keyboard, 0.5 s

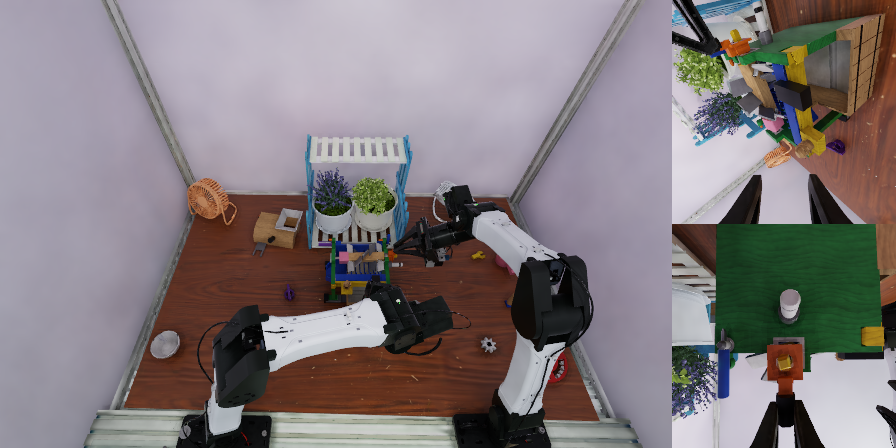R 159 707 500, -88 48 1, -1 1 -100, 12. L 73 684 364, -18 58 79, -25 75 -61, 34. Camera 882, 0 77 63, 100 0 0

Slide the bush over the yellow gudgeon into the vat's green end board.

R> w1 x12 L> x1
